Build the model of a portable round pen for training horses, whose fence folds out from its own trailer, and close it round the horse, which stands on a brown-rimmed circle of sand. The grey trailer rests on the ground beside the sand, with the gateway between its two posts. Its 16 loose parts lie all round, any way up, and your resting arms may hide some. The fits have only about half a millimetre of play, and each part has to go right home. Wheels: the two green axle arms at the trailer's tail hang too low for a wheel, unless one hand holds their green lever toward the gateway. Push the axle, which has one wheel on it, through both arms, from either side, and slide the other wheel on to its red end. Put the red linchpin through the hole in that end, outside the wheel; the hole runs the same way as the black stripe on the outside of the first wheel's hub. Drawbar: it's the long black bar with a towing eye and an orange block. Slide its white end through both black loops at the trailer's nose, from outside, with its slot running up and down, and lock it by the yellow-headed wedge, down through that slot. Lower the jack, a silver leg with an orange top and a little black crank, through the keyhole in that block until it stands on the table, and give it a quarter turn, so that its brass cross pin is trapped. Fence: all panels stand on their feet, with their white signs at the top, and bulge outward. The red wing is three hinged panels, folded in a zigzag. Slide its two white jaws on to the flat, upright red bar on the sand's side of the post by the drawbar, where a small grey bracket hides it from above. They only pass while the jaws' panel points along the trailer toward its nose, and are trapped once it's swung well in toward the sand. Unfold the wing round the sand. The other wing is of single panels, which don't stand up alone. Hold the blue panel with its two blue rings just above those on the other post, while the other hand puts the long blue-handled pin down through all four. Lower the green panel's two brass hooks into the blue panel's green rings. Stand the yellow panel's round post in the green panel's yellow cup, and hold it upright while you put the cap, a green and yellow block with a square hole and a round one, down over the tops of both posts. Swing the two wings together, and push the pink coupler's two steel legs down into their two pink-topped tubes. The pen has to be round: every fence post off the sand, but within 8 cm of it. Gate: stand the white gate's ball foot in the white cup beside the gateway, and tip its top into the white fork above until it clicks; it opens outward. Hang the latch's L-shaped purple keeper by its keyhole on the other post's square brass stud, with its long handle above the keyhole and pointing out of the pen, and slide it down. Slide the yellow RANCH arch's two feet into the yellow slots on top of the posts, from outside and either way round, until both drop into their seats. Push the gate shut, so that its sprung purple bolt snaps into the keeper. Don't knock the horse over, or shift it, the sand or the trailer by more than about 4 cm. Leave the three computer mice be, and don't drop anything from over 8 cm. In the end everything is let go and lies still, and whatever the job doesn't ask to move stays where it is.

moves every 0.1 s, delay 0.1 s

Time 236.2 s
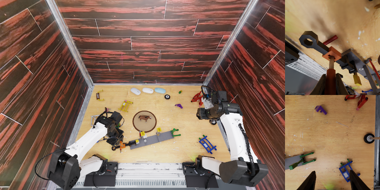C551 R596671346499593538600501500059 L466703312524596486550500587015

L499507500
L499507500
L499508500
L499509501
L499511501
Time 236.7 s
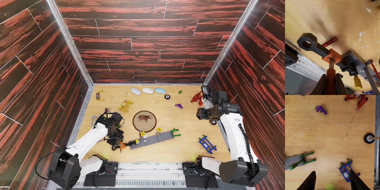C551 R596671346499593538600501500059 L466705312524596486550500587015

L499510501
L499510500
L499508500
L499508500
L499506500
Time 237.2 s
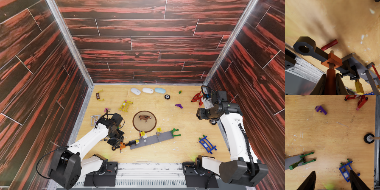C551 R596671346499593538600501500059 L466708312525596486550499587015

L499506500
L499504500
L499504500
L499503500
L499503500
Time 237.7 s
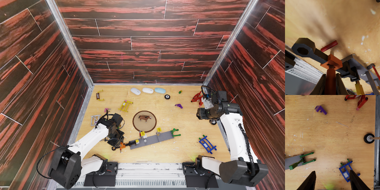C551 R596671346499593538600501500059 L466709312525596486550500587015

L499502500
L500500500500500500490
hold
L500499500
L500498500
L500497500
L500497500
L499497499500508500490
L499497499501516500490
L499497499501524500490
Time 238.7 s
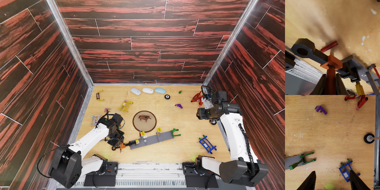C551 R596671346499593538600501500059 L466709312524596486552500585015

L498497499500530500490
L498497500500533500490
L498497500500534500490
L498497500501534501490
L498497500501534501490
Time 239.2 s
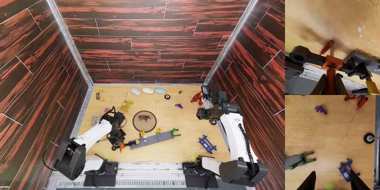C551 R596671346499593538600501500059 L466709313519596478577500564015

L498497500501534501490
L498497500500534500490
L498497500500534500490
L498497500500534501490
L498497500500535501490
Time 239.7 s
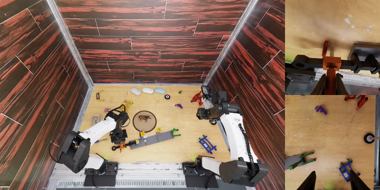C551 R596671346499593538600501500059 L467709313509596474595499530015

L498498500500534501490
L498498501500534501490
L498498501500534501490
L498498501500534501490
L498498501500534501490
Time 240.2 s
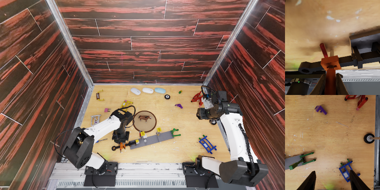C551 R596671346499593538600501500059 L467709313498596473600499491015

L499498501499533501490
L499498501499531501490
L500498500499525501490
L501498500499519501490
L500498500499512501490
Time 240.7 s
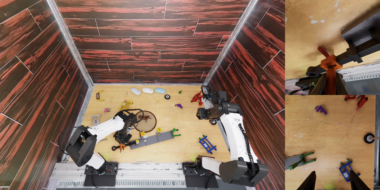C551 R596671346499593538600501500059 L468709313489596476590500457015

L500498500499508500490
L500498500499505500490
L500498500499503500490
L500498500
L500498500
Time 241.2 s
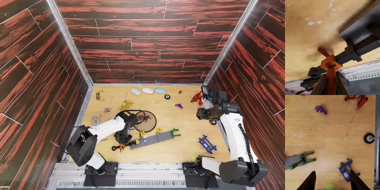C551 R596671346499593538600501500059 L468709313487596477587500451015

L500498500
L500498500
L500498500
L500498500
hold
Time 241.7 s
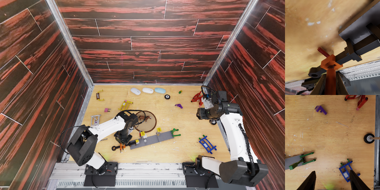C551 R596671346499593538600501500059 L468709313487596477586500450015

hold
hold
L500498500
L500497500
L500498500500500500518
L500498500500500500518
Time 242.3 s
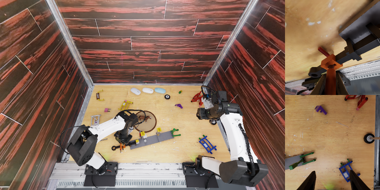C551 R596671346499593538600501500059 L468709313486596477586500450016

L500498500500500500514
hold
hold
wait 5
L499491499499499501500
L497482498497498502500
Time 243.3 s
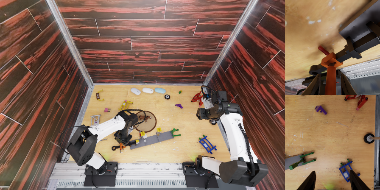C551 R596671346499593538600501500059 L468708313486596476586500450031

L499474503498493502500
L500471507498488501500
L499486516499475499490
L497502523499463498490
L491530522497456498494
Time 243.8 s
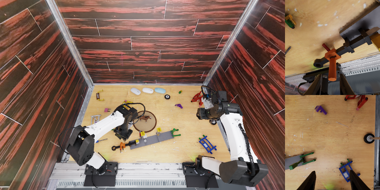C551 R596671346499593538600501500059 L468700318490597477592500460025

L491550522497455497500
L487555507495463499500
L485550496493471500500
L493531496496482499500
L500517500499490498500
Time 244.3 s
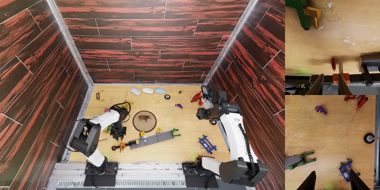C551 R596671346499593538600501500059 L461715321500595467600502505022

L504508502500494498500
L503506500499495498500
L502505498498496499500
L502505497498496499500
L501504497498497499500
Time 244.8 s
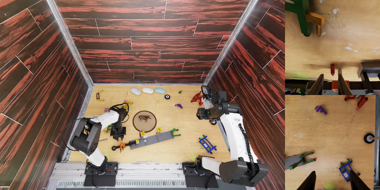C551 R596671346499593538600501500059 L461718322502595468600501510022

L500503497
L499501498
hold
hold
hold
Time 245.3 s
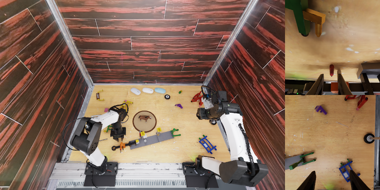C551 R596671346499593538600501500059 L461718321504594467599500512022

hold
L500502498
L501505497500501500500
L501507496
L502507497501502500500
L503507498
L503507498
L503508498
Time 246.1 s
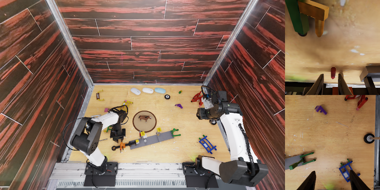C551 R596671346499593538600501500059 L461721320504594466599500512022

L504508497
L504507497
L504506498
L504506498
L504506498
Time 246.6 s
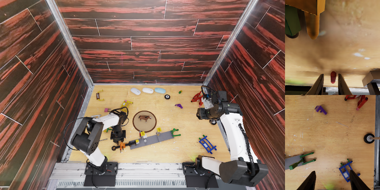C551 R596671346499593538600501500059 L461724318504594467599501512022

L503504498
L503502500
L503500501
L503500500
L503500500
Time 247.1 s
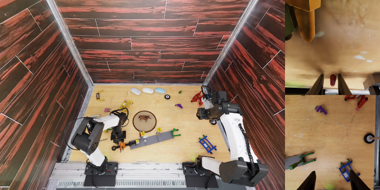C551 R596671346499593538600501500059 L461725318504594467599500512022

L502500500
hold
L500500500500501500488
L500500500500501500488
L500500500500501500494
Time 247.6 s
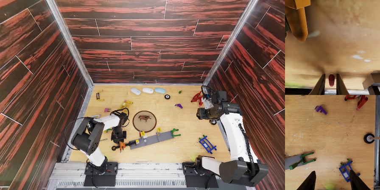C551 R596671346499593538600501500059 L462725318503594467599500511014

hold
hold
hold
L500500501500501500489
L500500501500501500489
L500500501500500500492
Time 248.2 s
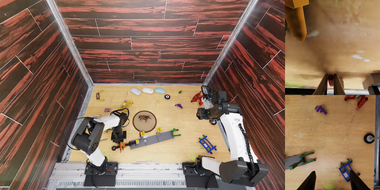C551 R596671346499593538600501500059 L462725317503594467599500511009

L500500501500500500492
L500500500500500500492
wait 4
L499497504
L498495507
L497492513500501501492
L497489518
L496489517500507501492
L495491514499513501492
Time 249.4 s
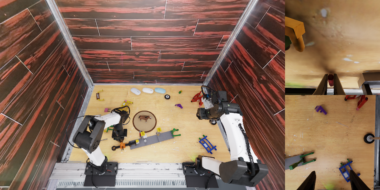C551 R596671346500593538600501500059 L463723322504595468600499509009

L494493508499522502492
L494495505499528503492
L494496503499533503492
L495496502499536502492
L495496503499537502492
